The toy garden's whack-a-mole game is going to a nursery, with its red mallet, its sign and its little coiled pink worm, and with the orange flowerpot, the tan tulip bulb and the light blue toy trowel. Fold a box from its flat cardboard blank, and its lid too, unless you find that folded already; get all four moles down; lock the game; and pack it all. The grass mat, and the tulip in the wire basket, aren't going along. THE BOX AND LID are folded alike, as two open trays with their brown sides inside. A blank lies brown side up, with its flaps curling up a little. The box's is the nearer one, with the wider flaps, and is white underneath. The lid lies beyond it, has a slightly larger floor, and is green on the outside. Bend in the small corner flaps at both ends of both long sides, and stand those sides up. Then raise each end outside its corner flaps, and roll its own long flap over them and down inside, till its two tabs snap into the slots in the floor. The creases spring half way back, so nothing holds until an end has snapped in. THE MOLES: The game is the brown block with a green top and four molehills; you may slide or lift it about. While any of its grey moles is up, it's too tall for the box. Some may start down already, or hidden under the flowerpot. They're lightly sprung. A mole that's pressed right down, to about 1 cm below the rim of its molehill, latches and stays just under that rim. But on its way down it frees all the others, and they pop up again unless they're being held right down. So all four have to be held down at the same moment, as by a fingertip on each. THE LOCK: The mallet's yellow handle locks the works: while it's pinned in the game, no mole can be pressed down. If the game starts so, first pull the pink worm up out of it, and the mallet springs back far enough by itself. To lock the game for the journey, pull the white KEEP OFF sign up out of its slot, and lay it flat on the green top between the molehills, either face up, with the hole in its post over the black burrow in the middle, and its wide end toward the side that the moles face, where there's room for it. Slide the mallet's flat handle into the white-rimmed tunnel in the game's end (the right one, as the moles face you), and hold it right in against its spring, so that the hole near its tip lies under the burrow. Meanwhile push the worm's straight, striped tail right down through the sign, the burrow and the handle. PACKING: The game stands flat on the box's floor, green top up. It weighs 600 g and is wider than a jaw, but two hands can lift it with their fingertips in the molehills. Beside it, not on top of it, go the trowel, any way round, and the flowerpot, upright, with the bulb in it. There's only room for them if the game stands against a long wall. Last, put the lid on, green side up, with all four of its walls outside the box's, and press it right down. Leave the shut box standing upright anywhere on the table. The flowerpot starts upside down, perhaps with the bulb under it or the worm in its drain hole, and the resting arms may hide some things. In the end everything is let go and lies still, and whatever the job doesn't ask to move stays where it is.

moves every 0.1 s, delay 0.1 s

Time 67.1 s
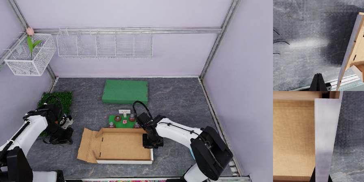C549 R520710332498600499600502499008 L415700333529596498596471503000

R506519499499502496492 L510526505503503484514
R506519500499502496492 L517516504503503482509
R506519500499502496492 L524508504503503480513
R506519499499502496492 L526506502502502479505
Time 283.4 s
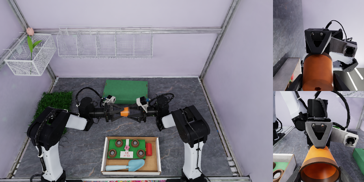C549 R487678369400501498498502600056 L483677368600501504501400503046

R500497502500501500494
R500497502500501500504
R500496502
R500497501
R500497501
R500497501
R500497501
R500497501
R500497501
R500497501
R500497501
R500497501
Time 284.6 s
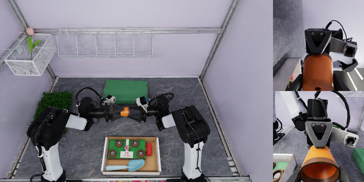C549 R487678369400501498498502600056 L483677368600501504501400503046

R500497501
R500497501
R500497501
R500498501
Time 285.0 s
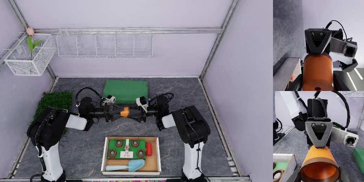C549 R487678369400501498498503600056 L483677368600501504500400503046

R501498501
R501498501
R500498501
R501498501
R501498501
R501498501
R501498501
R501498501
R501498501
R500498501
R500498501
R501498501
R500498501
R500498501
R500498501
R501498501
R500498501
R500498501
R500498501
R500498501
R501498501
R500498501 L501500500500500500521
R500498501 L500500500500500500521
L500500500499500500515
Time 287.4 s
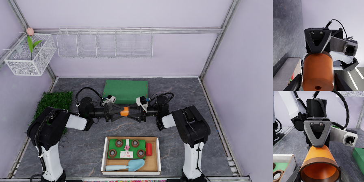C549 R487677370400501501501504600056 L483677367600500502500400500065

R500501497502497500500 L500500503497498500500
R500503495502496500500 L500500505496497500500
R500503494502496500500 L500500506495496500500
R505504494502496500500 L489500506494496500500
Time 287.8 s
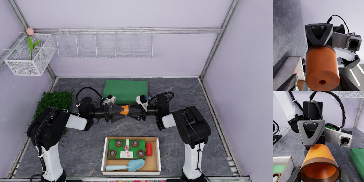C549 R487676371400501502502504600056 L483677367600500500500400497066

R511504494502496500500 L479500506494496500500
R514505493501496499500 L470500505494496500500
R517505493501496499500 L464498506495496500500
R518507481500495492500 L464495504495495506500
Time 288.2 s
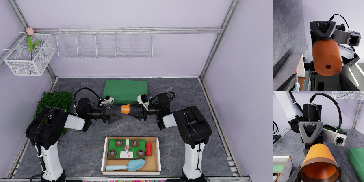C549 R490675372400500503503502600056 L477679367600501500501400500066

R517510468499494484500 L466491501495495511500
R517512458498494478500 L466491498494494516500
R517519454496494474500 L466496498493494519500
R519528454492495471500 L463507496489493522500
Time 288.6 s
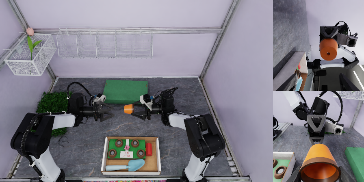C549 R494670367401512504503495600056 L468674368599510504510401495066

R521529451491496468500 L459513492486492525500
R523524446492496467500 L455511489486491527495
R523520444492495468500 L454507487487492528495
R522519445492495470500 L455505484488493528500
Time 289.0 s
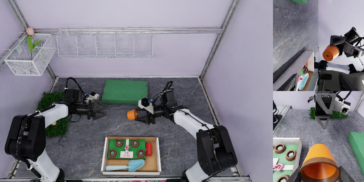C549 R500672358409540507505495600056 L457675370595528510528404502062

R520521448490495471500 L459506482487494527500
R520520450490495472500 L461506481487494526500
R520514453492496473500 L460504484488493525500
R517513455493496474500 L454504487489492525500
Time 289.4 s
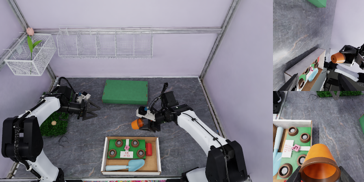C549 R505675346424565505503496600056 L446677367587549511548413508061

R515515456493497475500 L449505489490492526500
R511515466492497481500 L459505490491493521500
R512516468492499481500 L458506489491493521495
R512515468492499480500 L456507488490493522495
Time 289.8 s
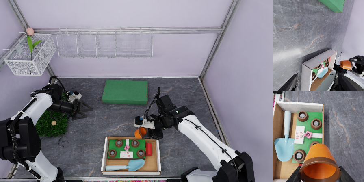C549 R509677337440580504501496600056 L435678367575564513563423512059

R508511471493499484500 L461504491491493519500
R509510469494499483500 L457504492491492520500
R511511468494500481500 L454506490491492521500
R509510471493499484500 L460506491491492518500
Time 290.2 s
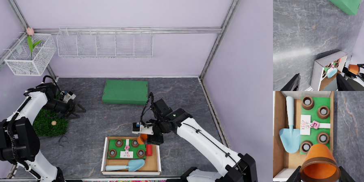C549 R510679330455589504500496600056 L424679366564576514574435515057

R511510470493500483500 L456507491490492519500
R513511469493501480500 L453507491490491521500
R511510472494500483500 L459506492490492518500
R512510470494500482500 L455508491490491519500
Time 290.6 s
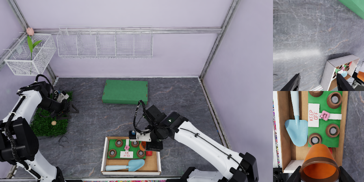C549 R512680322470595504499496600056 L413680366550585515583448519057

R515512470494501479500 L451510490489490521500
R513510473494501482500 L458509490490491518500
R513511470493501480500 L454508491490490519494
R516513469493502477500 L451507490490490521494
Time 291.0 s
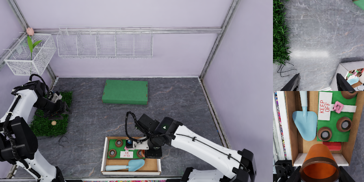C549 R514681316484599505500495600056 L403682365537592513589461523054

R515512473493501479500 L457506491491490518500
R513512480493501485500 L456510494492490519500
R512511488493501490500 L458514497492490518500
R510511491493500492500 L458515499492490518500
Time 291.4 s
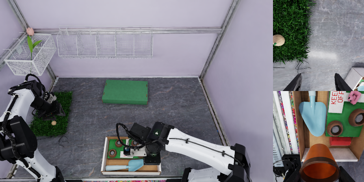C549 R515683312496600505500495600056 L393685365523597510593475527051

R509511490493499493500 L465511500494490515500
R509512489492499493500 L467507500496490514500
R508513489492498493500 L470505500497490513500
R508514489492498493500 L470506500497490513500
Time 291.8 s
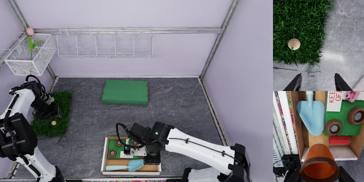C549 R515683312496600506502494600056 L387688366513599508595485529051

R508514489492498493500 L472507499496490511500
R508515489492498493500 L475507498496490510500
R508515489492498494500 L476506497496490510500
R508515489492497494500 L477505497496490510500
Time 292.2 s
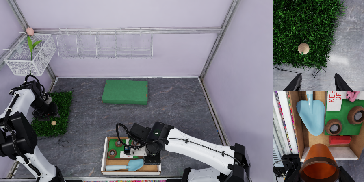C549 R515684312496600505502495600056 L383690367507599508595491530051

R507514489492497494500 L478505497496490509500
R507513489492497494500 L479505496496490508500
R507513489492498494500 L481504495496490507500
R507513489492497494500 L483502495496491506500
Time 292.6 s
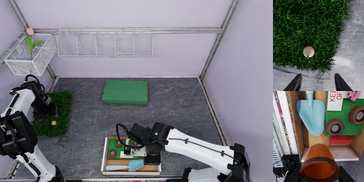C549 R515684312497600505502495600056 L381691367503600508595495530051

R507513489492497494500 L485501495496491505500
R507512489492497494500 L487501495497491505500
R508512489492497494500 L487500495497491505500
R507512489492497494500 L487499495497491505500
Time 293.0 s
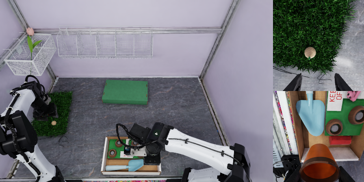C549 R515684312497600505502495600056 L380692367503600507595495530051

R507512489492498494500 L487499495497491505500
R508513489492498494500 L487499495497491505500
R508512489492497494500 L487499495497491505500
R508512489492497494500 L488499495497491505500
R507512489492497494500 L488499495497491505500
R507512489492498494500 L488499495497491505500
R507512489492498494500 L488499495497491505500
R507512489492497494500 L488499495497491504500
R507512489492497494500 L489498496498492504500
R507512489492497494500 L492499496498493502500
R507512489492497494500 L495499497499494502500
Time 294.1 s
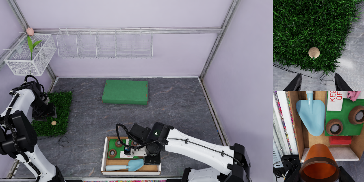C549 R515684312497600505502495600056 L378692367500600506594498533051

R507512489492497494500 L496499497499495501500
R507510490493498494500 L496499497499495501500
R506506491495498496500 L496499497499495501500
R504503493496499498500 L496499497499495501500
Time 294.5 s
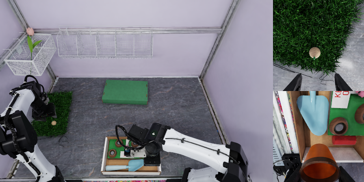C549 R516687311501600502501498600056 L378692367500600506594498533051

R504501494497499499500 L496499497499495501500
R503501495497499499500 L496499497499495501500
R503501495497499499500 L496499497499495501500
R503500495 L496499497499496501500
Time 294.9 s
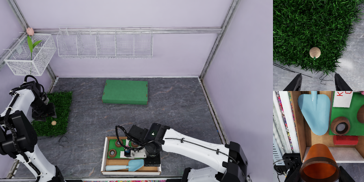C549 R516687311501600501501499600056 L378692367499600506594499535051

R503500495 L498499498499497501500
R503500496 L499499499
R503501496
R503501496
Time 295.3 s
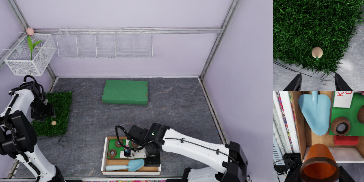C549 R516687310501600501500499600056 L377692366498600505593500537051

R503500496
R506502498497499500500 L499505501498500499500
R508504500497499502500 L497512503497500499500
R509506501497499503500 L496519504495500498495
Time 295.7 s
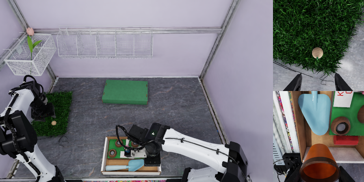C549 R518688311502600500501500600056 L377693367498600505593500538051

R507504502498499505500 L496523504495501498495
R502508501499498505500 L496522504497501499500
R499514500499498504500 L497520503
R497520498499497503500 L498520503
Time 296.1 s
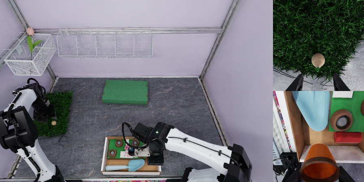C549 R521691312500600499501501600056 L376699368500600500592500538047

R495521499500498503500 L499523500
R494520500500499504500 L500526498
R493517501500499504500 L500525498
R493514501500499504500 L500521499
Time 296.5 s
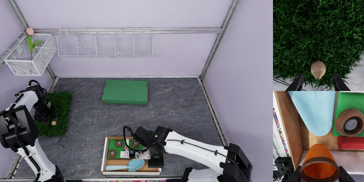C549 R521698311500600499501501600056 L376705368500600500592500538047

R494509501500499503500 L500515499
R495507500 L500511499
R496507499 L500508498
R497508499 L501508496
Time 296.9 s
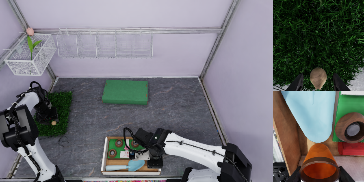C549 R520701312498600500500500600056 L376706369500600501592500538047

R498509498 L501508495
R497509498 L501508495
R497509499 L502508495
R497506499 L502508495
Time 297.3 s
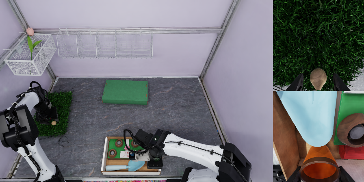C549 R520703312499600500500500600056 L376706369499600502592500538047

R497504498 L502508495
R498502498 L502508495
R498501498 L501508495
R499501498 L501507496
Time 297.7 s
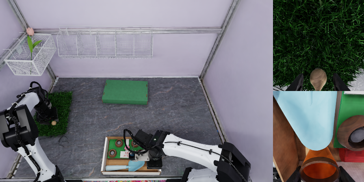C549 R520704312498600500500500600056 L376707368500600501592500538047

R499501498 L500504498
R499501498 L500502499
R499501498 L500502499
R499501497 L500502498
